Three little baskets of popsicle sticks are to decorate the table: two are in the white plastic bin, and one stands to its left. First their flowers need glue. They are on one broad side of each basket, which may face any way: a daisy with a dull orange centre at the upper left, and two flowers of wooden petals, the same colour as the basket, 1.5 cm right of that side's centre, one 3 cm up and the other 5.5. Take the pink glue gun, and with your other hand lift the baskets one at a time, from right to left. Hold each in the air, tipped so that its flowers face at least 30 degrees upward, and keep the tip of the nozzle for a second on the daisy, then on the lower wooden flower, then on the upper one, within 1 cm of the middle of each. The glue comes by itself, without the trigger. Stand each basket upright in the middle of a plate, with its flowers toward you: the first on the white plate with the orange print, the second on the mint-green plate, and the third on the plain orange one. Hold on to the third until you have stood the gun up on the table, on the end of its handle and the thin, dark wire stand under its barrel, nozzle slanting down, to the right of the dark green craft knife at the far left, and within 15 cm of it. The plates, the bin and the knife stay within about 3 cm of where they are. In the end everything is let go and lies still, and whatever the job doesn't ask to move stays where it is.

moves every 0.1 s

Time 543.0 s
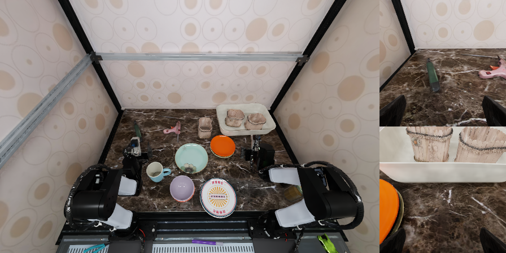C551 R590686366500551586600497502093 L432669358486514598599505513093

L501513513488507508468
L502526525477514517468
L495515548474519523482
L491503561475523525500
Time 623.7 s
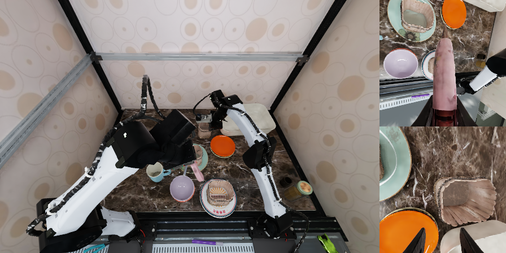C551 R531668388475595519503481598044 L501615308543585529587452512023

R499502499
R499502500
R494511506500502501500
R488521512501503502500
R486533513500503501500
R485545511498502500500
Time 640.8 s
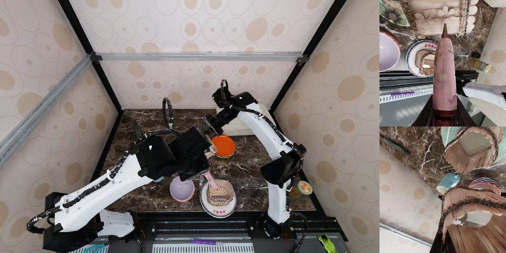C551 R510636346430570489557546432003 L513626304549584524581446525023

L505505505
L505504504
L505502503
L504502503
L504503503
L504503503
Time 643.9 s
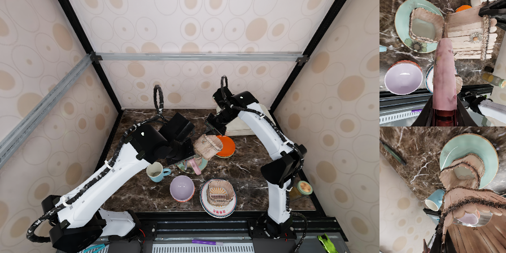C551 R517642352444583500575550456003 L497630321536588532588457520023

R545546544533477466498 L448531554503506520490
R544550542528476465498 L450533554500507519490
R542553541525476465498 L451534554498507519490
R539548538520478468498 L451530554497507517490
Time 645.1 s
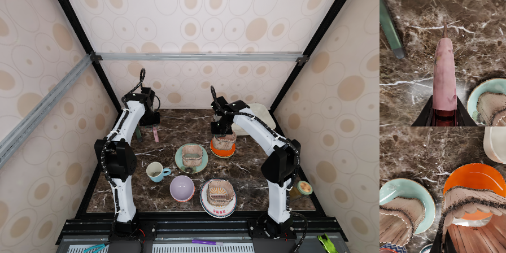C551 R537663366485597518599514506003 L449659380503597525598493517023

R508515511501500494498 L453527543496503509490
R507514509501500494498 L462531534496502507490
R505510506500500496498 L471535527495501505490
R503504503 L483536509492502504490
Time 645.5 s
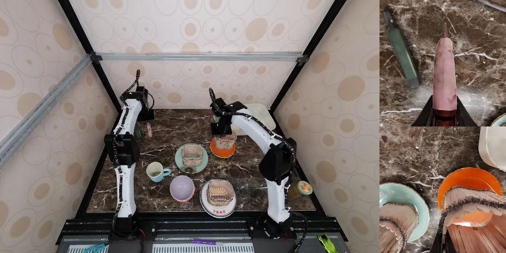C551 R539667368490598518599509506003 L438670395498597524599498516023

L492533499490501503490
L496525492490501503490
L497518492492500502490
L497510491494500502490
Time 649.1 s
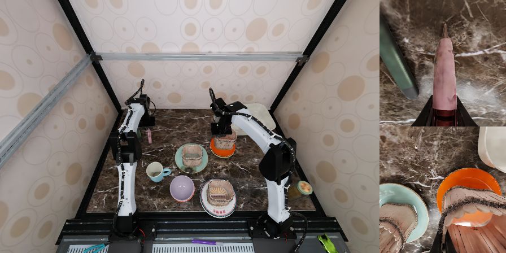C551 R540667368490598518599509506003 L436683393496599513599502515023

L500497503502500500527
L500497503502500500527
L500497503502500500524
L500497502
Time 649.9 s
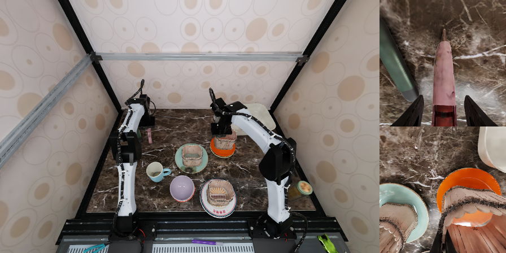C551 R540667368490598518599509506003 L436684394496599514599502515050

L500486488496500500500
R500503504502501500498 L500475492499500500500
R500507509 L500466499502500500500
R500512508 L500460498504500500500
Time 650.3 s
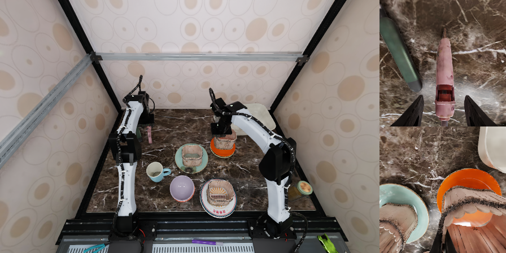C551 R539667369490598519599509506003 L436674394496598518599501515050

R501516507 L500462492503500500500
R502521504 L500475482498500500500
R502520504 L500472480499500500500
R502514505 L500468485502500500500
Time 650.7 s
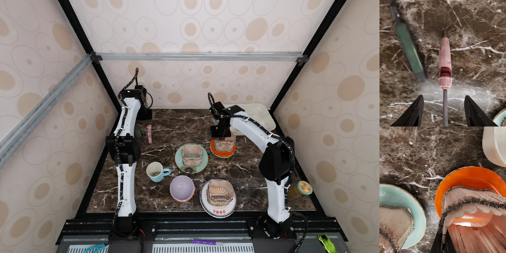C551 R540674368491598516599508506003 L436664391496598521599501515050

R501509506502500501498 L500468490504500500500
R501504506 L500481493
R502502505 L500494497
R502502503 L500501498
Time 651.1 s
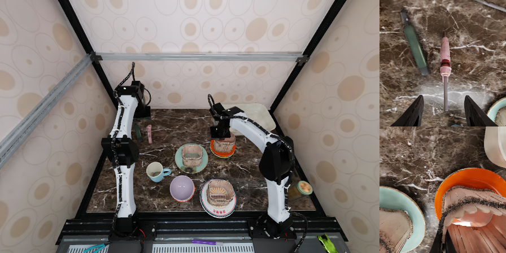C551 R540675369491598517599508506003 L436657389496597524599500515050

R502502502 L500502499
R501500503 L500503500
R501500503 L500503500
R501500503 L500502500
R501500503 L500502500
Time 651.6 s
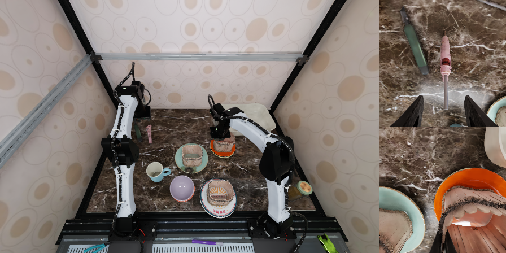C551 R540676369491598517599509506003 L436657389496597524599500515050

R501500502 L500503501
R502500501 L501504501
R502500501 L500505501
L500505501
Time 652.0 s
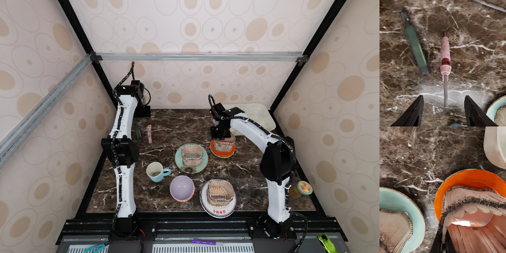C551 R540675369490598518599509506003 L436656389496597525599500515050

L500506501
L501506501
L500506501
L500505501
L500505501
L500504501
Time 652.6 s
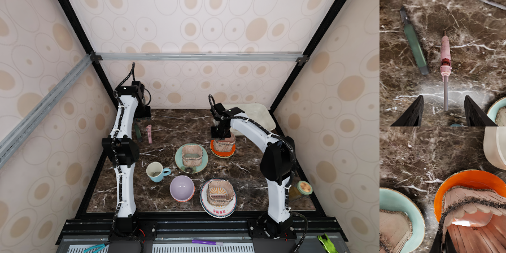C551 R540675369490598519599509506003 L436658389496597523599500515050

hold
L500497500
L500497500
L500497500
L500497500
L500497500
L500497500
L500498500
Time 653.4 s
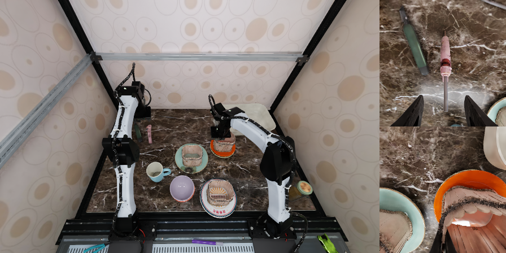C551 R540675369490598519599509506003 L436658389496597523599500515050

hold
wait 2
R500501500500501499540
R500501500500501499540
R500501500500501499528
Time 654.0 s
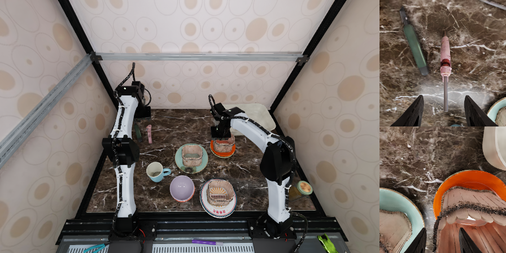C551 R540675369490598519599509506041 L436658389496597524599500515050

hold
hold
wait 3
R503488489496500498500
R508476480493500497500
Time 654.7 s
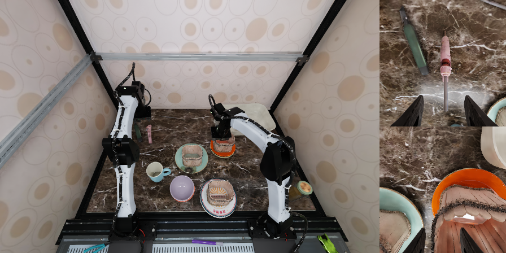C551 R541675368492598517600508505043 L436658389496597523599500515050

R509457482496499498500
R507445487500498500500
R516445485502498501500
R525449482502499501500
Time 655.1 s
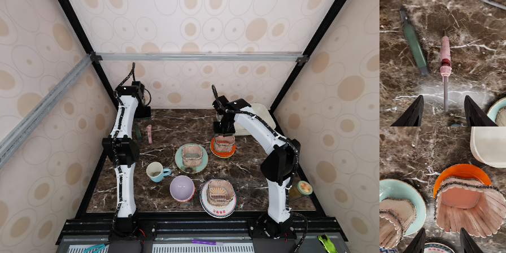C551 R543661365492598517600507506044 L436658389496597523599500515050

R529460480501499501500
R529468485501500501500
R517481490
R507492492
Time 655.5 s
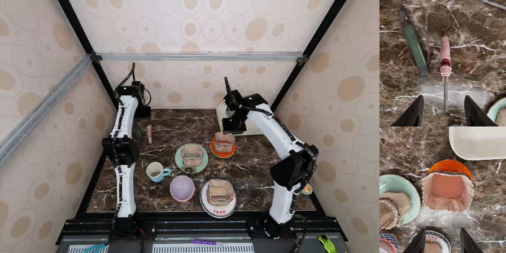C551 R551651362492598519600508503044 L436658389496597523599500515050

R501498494499497501500
R499498496500497501500
R499497497500497501500
R499495498501497502500
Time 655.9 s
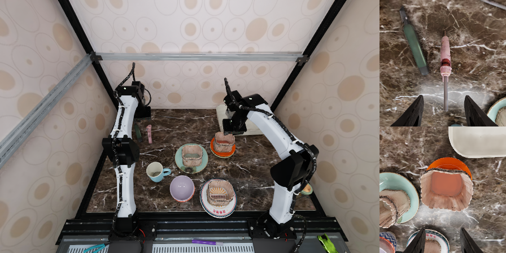C551 R552652361492598518600507504044 L436658389496597523599500515050

R499495498
R499496498
R499498499
hold
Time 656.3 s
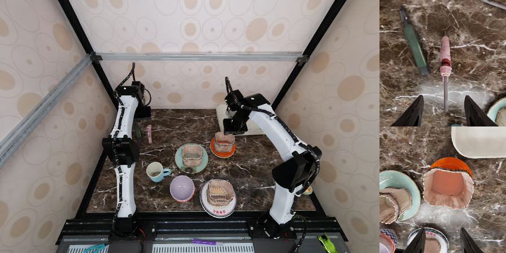C551 R551650360490598519599509506044 L436658389496597523599500515050

R499503501
R500502502
R500501502
R500500503
R499500502
R499501502
hold
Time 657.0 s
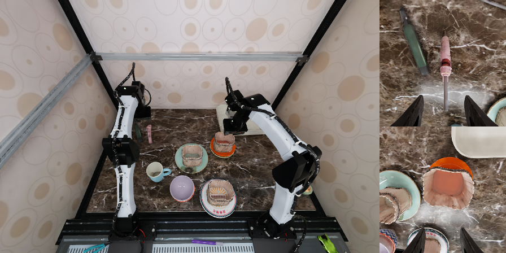C551 R551651361490598519599509506044 L436658389496597523599500515050

hold
hold
hold
hold
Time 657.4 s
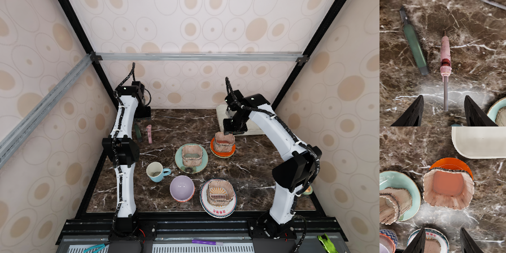C551 R551651361490598519599509506044 L436658389496597523599500515050

hold
hold
hold
hold
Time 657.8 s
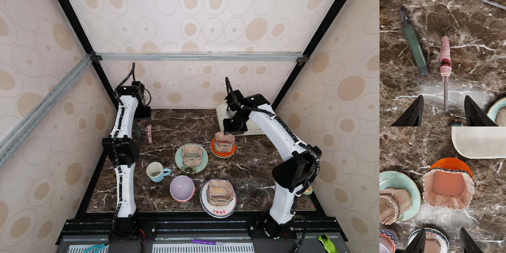C551 R551651361490598519599509506044 L436658389496597523599500515050

hold
hold
hold
hold
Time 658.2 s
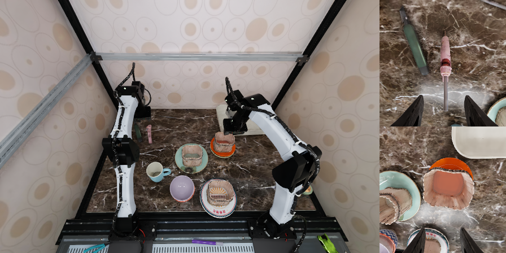C551 R551651361490598519599509506044 L436658389496597523599500515050

done
